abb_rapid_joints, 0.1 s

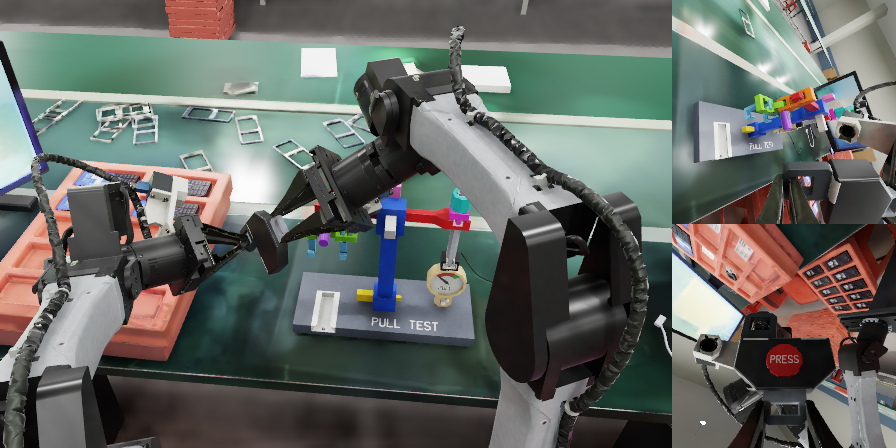R joints 25 95 95 -70 -52 78, 260 68 283, -15 80 -58, -72 -49 -49, 30. L joints 17 56 33 -10 60 -32, 286 137 223, 66 -70 -27, -19 -51 84, 7. Camera -262 -45 730, 76 8 -64, 10 -99 0
T_ROB_R: MoveAbsJ [25.1,95.2,94.7,-69.6,-51.9,77.5], vmax, fine, tool0;
T_ROB_R: g_MoveTo 29.6;
T_ROB_L: MoveAbsJ [17.0,55.7,32.9,-9.7,59.6,-32.0], vmax, fine, tool0;
T_ROB_L: g_MoveTo 6.8;

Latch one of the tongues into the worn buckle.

T_ROB_R: MoveAbsJ [24.9,95.1,94.6,-69.6,-51.4,77.8], vmax, fine, tool0;
T_ROB_R: g_MoveTo 0.0;
T_ROB_L: MoveAbsJ [16.8,56.0,32.9,-9.8,59.1,-31.4], vmax, fine, tool0;
T_ROB_L: g_MoveTo 20.3;
